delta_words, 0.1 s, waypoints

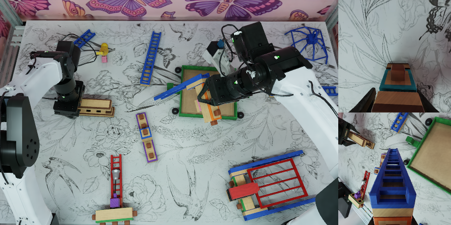R 92 665 333, -55 82 11, 79 48 38, 31. L -299 837 379, -12 99 -4, 7 5 100, 55. Camera 866, 0 92 40, 100 0 0

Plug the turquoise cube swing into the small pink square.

R right 1 near 1 tipnear 1 tipleft 1 close 31 L left 12 up 14 away 5 tipaway 3 ccw 1 tipleft 13 open 1
